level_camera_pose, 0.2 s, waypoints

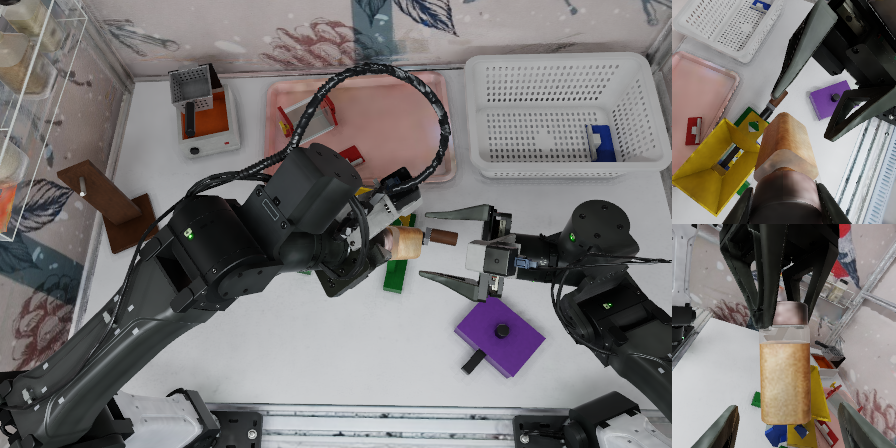R 73 606 231, -98 6 19, 15 -43 89, 70. L -3 566 222, 53 79 29, 44 3 -90, 41. Camera 905, -8 91 40, 100 8 0
R518651308402506519515457589070 L499642305553579529544503410041

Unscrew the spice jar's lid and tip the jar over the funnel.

R518651308402506520515456589070 L499642305553579530544504410000
